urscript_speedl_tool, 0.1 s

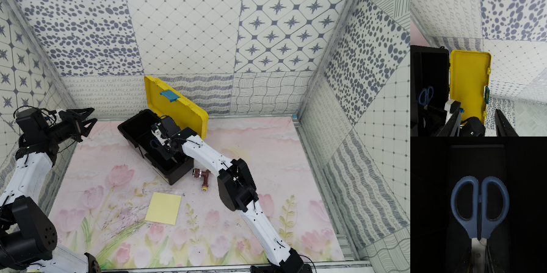R -170 801 574, -39 83 39, 71 0 71, 16. L -405 577 566, 48 22 85, 8 -97 21, 41. Camera 893, 0 78 63, 100 0 0

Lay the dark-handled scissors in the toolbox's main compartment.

speedl(in_tool([-0.047, -0.003, 0.082, 0.02, -0.12, 0.02]), a=5) # right
rq_move(255) # right
speedl(in_tool([0.000, 0.000, 0.000, 0.00, 0.00, 0.00]), a=5) # left
rq_move(135) # left
